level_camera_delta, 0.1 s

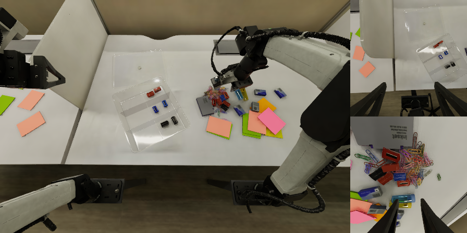R 249 479 367, -2 99 13, -27 -13 95, 43. L -340 257 222, 3 89 46, 100 -1 -4, 94. Camera 554, -1 91 41, 100 1 0

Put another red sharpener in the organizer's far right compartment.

R506518486490498500499 L500500500500500500500
